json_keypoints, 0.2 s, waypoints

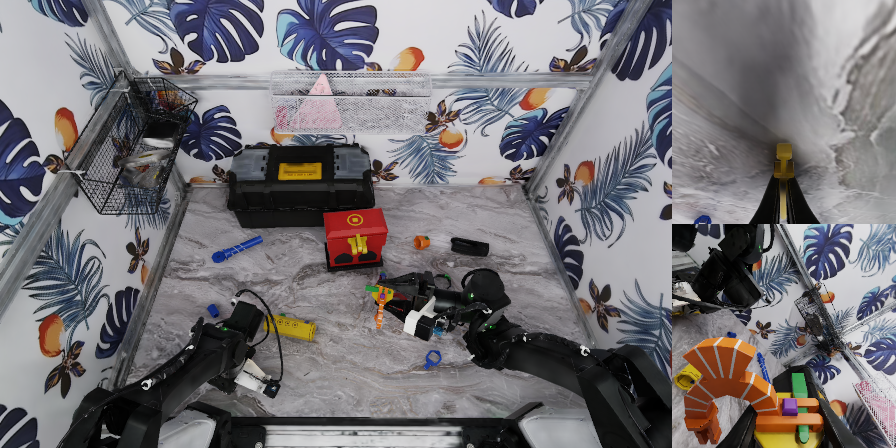R 233 -34 240, 17 98 3, 54 -12 83, 41. L 150 302 17, 13 23 -96, -91 42 -2, 6. Camera -122 54 900, 63 1 -78, 1 -100 0
{"right": {"points": [212.2, -152.4, 236.8, 216.8, -30.7, 214.8, 249.4, -37.9, 265.4]}, "left": {"points": [135.0, 274.0, 132.7, 138.4, 307.3, 16.7, 162.4, 296.3, 17.3]}}

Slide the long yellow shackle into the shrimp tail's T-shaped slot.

{"right": {"points": [212.2, -152.4, 236.9, 227.6, -33.1, 231.9, 238.3, -35.4, 248.6]}, "left": {"points": [154.8, 269.4, 178.8, 176.8, 294.2, 63.0, 195.1, 286.9, 66.7]}}
